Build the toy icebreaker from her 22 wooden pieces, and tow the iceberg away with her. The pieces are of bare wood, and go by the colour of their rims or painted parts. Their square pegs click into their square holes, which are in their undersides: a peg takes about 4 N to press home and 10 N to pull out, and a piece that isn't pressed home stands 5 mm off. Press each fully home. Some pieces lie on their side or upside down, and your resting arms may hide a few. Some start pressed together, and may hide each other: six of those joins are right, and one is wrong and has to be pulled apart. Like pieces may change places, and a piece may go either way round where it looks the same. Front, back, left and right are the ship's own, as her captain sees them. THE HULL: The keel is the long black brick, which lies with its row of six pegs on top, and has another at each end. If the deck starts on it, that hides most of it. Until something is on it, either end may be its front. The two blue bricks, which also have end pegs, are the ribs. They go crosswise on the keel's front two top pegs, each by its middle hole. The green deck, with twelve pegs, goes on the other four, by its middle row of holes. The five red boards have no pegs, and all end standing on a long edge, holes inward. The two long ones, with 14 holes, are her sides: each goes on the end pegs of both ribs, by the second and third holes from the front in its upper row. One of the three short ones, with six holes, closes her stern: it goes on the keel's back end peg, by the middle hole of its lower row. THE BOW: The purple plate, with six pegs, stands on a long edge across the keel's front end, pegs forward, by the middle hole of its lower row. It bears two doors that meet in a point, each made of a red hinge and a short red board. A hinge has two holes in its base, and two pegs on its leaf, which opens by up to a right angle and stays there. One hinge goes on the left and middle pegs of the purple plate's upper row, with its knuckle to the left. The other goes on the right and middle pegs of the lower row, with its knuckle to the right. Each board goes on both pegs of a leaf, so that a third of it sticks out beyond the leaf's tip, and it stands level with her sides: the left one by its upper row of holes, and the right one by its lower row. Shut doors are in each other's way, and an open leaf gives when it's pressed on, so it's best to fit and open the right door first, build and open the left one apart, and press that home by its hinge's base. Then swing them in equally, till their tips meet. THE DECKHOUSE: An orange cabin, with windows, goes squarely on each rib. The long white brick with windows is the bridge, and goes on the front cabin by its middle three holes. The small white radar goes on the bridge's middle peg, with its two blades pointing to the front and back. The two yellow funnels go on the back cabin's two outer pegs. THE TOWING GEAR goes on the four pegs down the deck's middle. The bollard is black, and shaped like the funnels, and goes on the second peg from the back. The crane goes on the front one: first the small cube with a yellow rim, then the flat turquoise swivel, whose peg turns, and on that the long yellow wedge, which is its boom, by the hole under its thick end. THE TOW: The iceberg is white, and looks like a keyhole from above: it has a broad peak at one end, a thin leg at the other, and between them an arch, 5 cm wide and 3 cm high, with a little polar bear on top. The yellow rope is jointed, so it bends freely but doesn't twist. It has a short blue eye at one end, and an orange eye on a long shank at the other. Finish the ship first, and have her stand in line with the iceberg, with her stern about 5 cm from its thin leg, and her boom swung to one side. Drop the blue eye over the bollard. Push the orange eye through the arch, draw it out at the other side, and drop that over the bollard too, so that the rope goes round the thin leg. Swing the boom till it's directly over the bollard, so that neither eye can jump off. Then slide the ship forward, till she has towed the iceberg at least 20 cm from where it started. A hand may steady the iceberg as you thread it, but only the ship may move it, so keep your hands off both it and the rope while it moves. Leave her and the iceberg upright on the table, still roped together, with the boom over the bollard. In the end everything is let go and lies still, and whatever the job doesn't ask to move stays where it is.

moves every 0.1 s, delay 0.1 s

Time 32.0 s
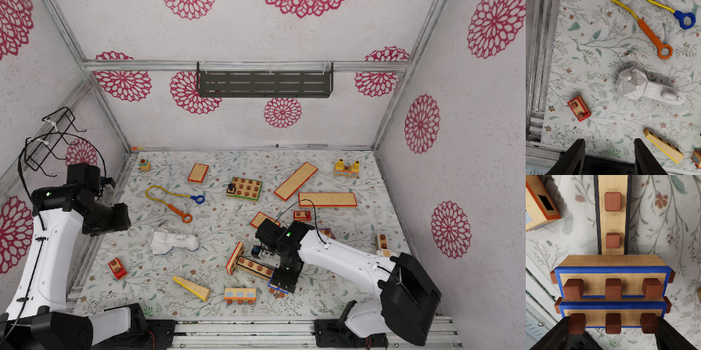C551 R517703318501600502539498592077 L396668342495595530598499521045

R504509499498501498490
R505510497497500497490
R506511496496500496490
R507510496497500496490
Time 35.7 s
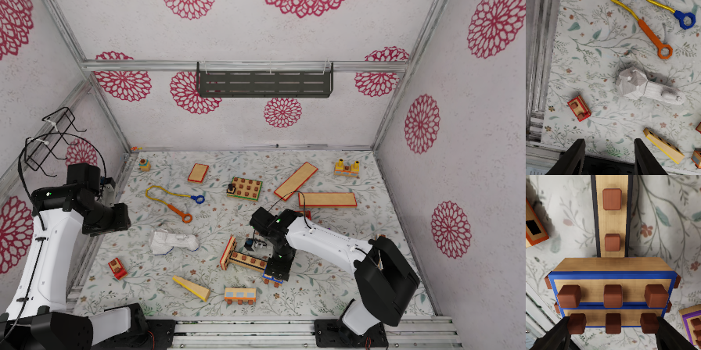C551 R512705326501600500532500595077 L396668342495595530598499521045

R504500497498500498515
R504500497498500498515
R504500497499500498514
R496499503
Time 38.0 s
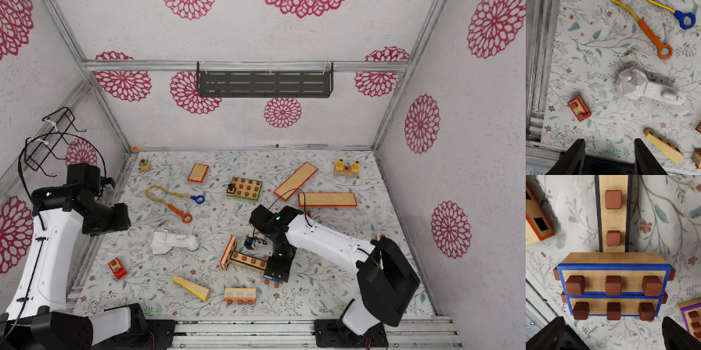C551 R512700326501600499532501595091 L396668342495595530598499521045

R489487517498502507500
R482494524497501510500
R478499530497500511500
R475501533498499513500
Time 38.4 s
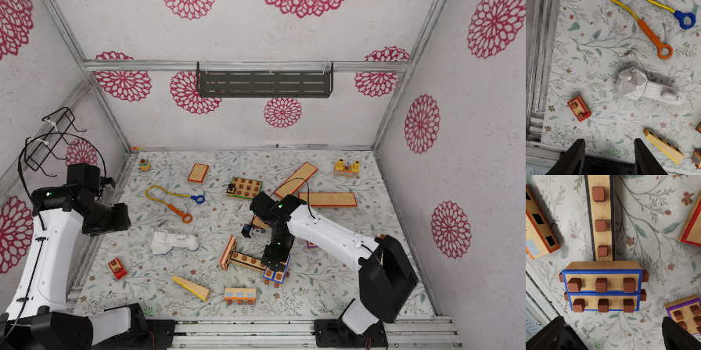C551 R508695333492600498535504594091 L396668342495595530598499521045

R473499535499499515500
R473499537500498515500
R473500539501498514500
R474502538501497513500
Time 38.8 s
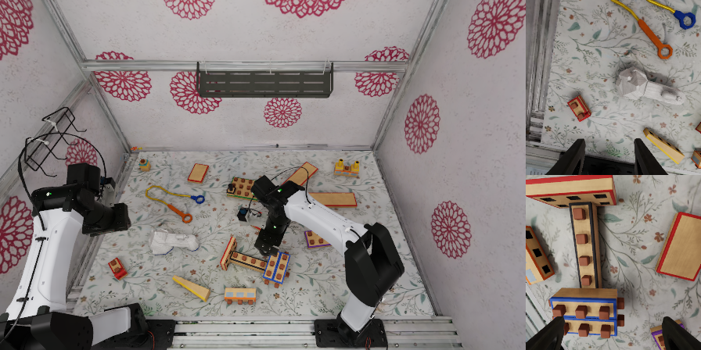C551 R500694345478598499534509594091 L396668342495595530598499521045

R476503539502497513500
R477504541503497513500
R478504541503498513500
R479505543503498513500
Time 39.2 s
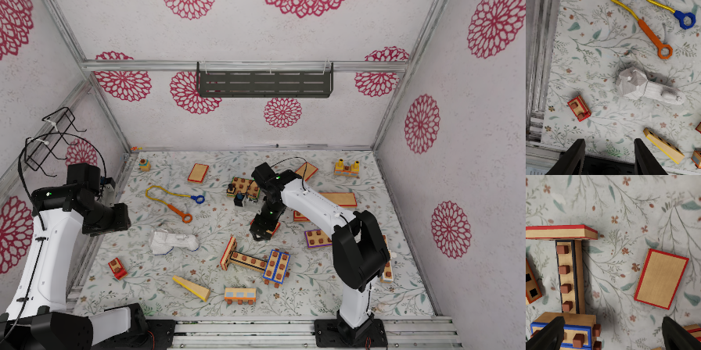C551 R494694357467595501532510594091 L396668342495595530598499521045

R481505544504498513500
R482505544504497513500
R483508544505497512500
R482511544505497512500
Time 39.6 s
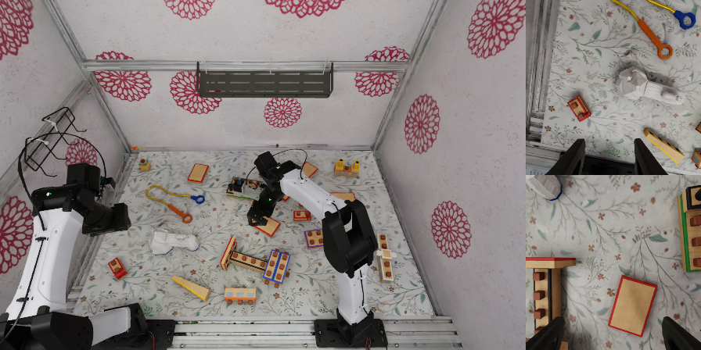C551 R490695371457590505530510595091 L396668342495595530598499521045

R483514542504497511500
R484516543504497510500
R486517544505497510500
R488517543505497510500
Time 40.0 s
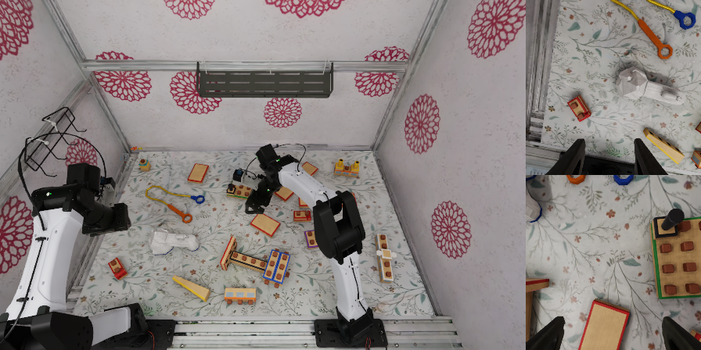C551 R486698383450586507528508596091 L396668342495595530598499521045

R490519542506497511500
R492519542506497511500
R493519539506497510500
R493515529504497508500
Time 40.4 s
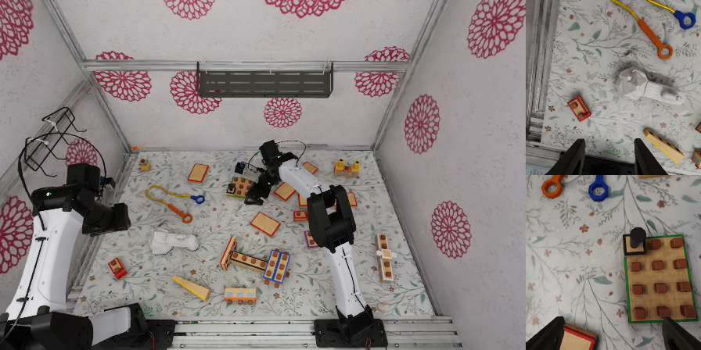C551 R484704397441580512526505596091 L396668342495595530598499521045

R494514523504497507500
R495513519503497506500
R496513518503498506500
R498514518503499505500
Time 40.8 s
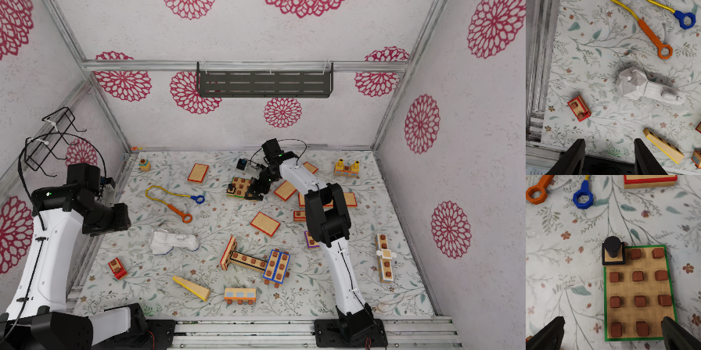C551 R483706403438577514524503597091 L396668342495595530598499521045

R499514514502499504500
R498512513502499504500
R498511512502499504500
R498512512501499504500
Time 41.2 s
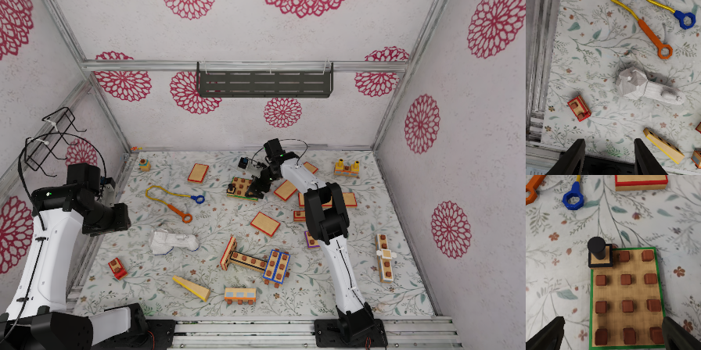C551 R483708407435575515524501597091 L396668342495595530598499521045

R499513512501499503500
R499513510501499503500
R499511506
R499510504
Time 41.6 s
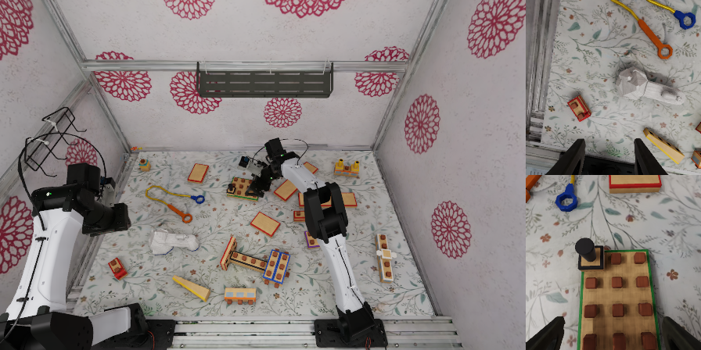C551 R484709409434573516524500597091 L396668342495595530598499521045

R499510503
R499510502
R499510502
R500509502
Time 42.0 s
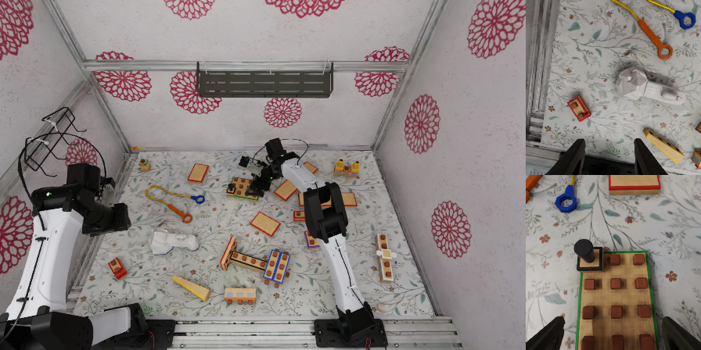C551 R483709410433573516523499597091 L396668342495595530598499521045

R500507501
R500503501
hold
R499498500
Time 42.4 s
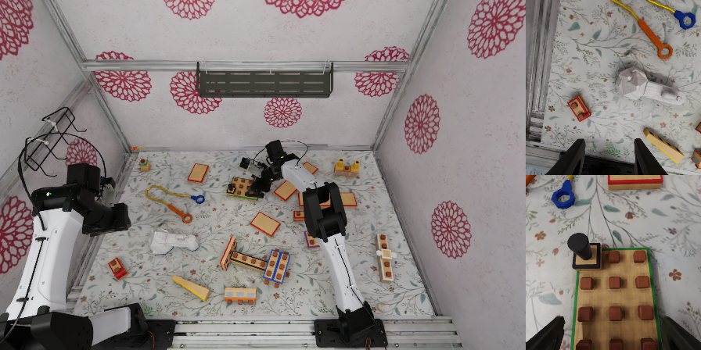C551 R483712410433572516523501597091 L396668342495595530598499521045

hold
hold
R492501501500499500500
R485502502501498501500
R482504503
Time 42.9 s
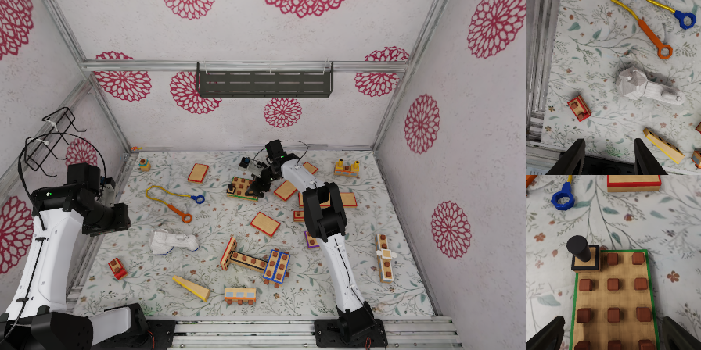C551 R483711411432572517523499597091 L396668342495595530598499521045

R483507499
R483509496
R485509494
R487509495
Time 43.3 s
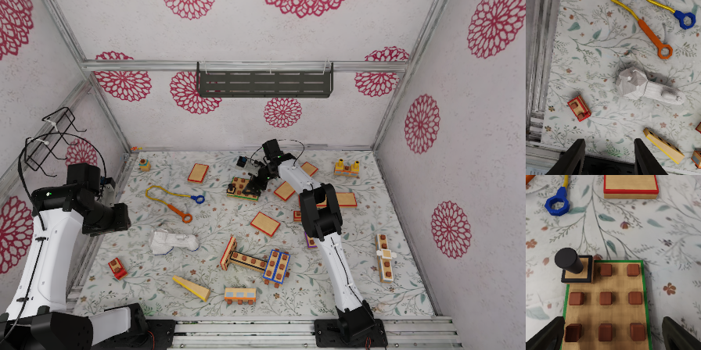C551 R479713413431571517521498598091 L396668342495595530598499521045

R489509498
R489508499
R489508499
R491506498
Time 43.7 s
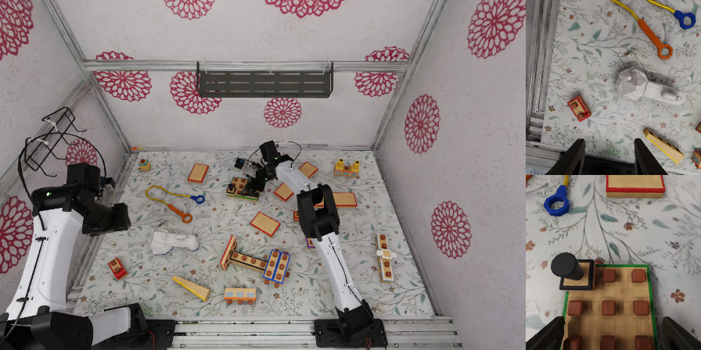C551 R477715413431571516521499598091 L396668342495595530598499521045

R493504498
R494503498
R495502498
R496502498
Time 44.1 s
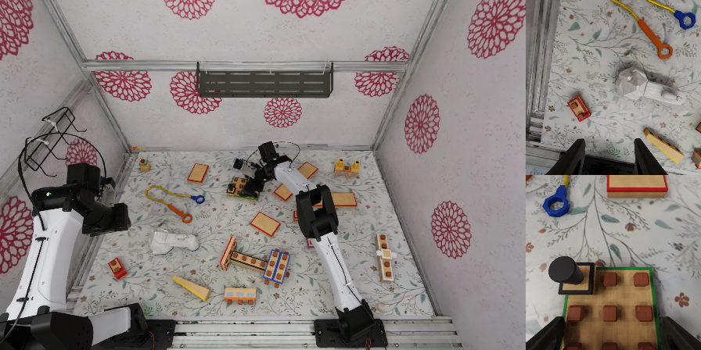C551 R476715413431571515521499598091 L396668342495595530598499521045

R498503499
R500502500
R502502501
R502501501
